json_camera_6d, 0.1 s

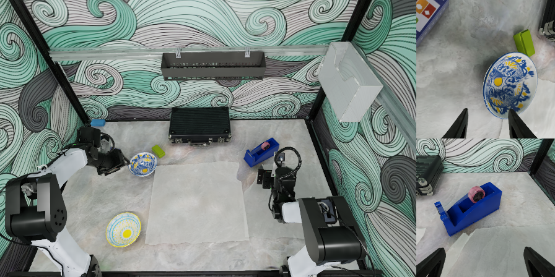R 260 120 945, 10 -43 90, 100 3 -9, 93. L -343 105 959, 30 24 92, 88 -45 -17, 47. Camera 896, -1 -65 -76
{"right": {"position": [0.260, 0.120, 0.945], "rotation": [-0.013, -0.902, -0.431, 0.995, 0.030, -0.094], "gripper": 0.093}, "left": {"position": [-0.343, 0.105, 0.959], "rotation": [-0.376, -0.858, 0.349, 0.876, -0.453, -0.169], "gripper": 0.047}}

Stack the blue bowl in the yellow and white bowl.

{"right": {"position": [0.260, 0.120, 0.945], "rotation": [-0.013, -0.902, -0.431, 0.995, 0.030, -0.095], "gripper": 0.093}, "left": {"position": [-0.338, 0.110, 0.975], "rotation": [-0.379, -0.858, 0.346, 0.875, -0.454, -0.169], "gripper": 0.046}}
